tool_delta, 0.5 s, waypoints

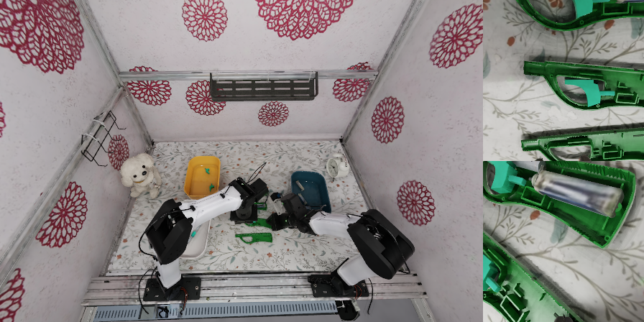R 120 865 372, -59 76 28, 79 47 39, 0. L 14 801 348, 4 100 7, 100 -4 -3, 22. Camera 880, 0 77 64, 100 0 0

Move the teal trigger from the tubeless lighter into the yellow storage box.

R499502501500500500500 L502530522500501496501
